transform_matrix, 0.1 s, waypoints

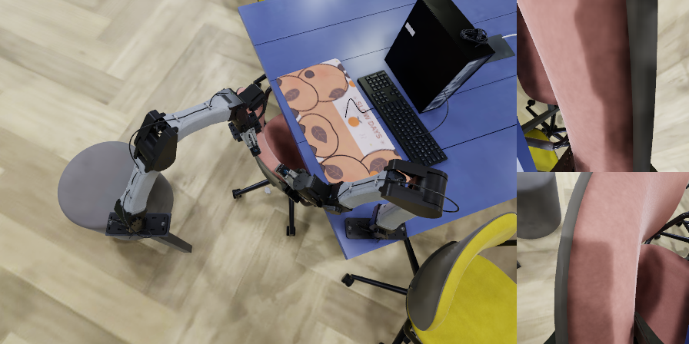R 171 -101 15, 57 53 -63, 78 -59 21, 45. L 327 29 45, 10 -20 -98, -38 90 -22, 42. Camera -182 -13 978, 36 1 -93, 2 -100 0
right matrix: 0.255 0.782 0.569 0.171 0.612 -0.586 0.531 -0.101 0.748 0.213 -0.628 0.015; gripper: 0.045
left matrix: -0.919 -0.382 0.104 0.327 -0.395 0.898 -0.196 0.029 -0.018 -0.221 -0.975 0.045; gripper: 0.042

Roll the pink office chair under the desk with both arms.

right matrix: 0.301 0.767 0.566 0.183 0.582 -0.618 0.529 -0.102 0.755 0.170 -0.633 0.014; gripper: 0.034
left matrix: -0.932 -0.347 0.102 0.345 -0.362 0.906 -0.220 0.022 -0.016 -0.242 -0.970 0.044; gripper: 0.032
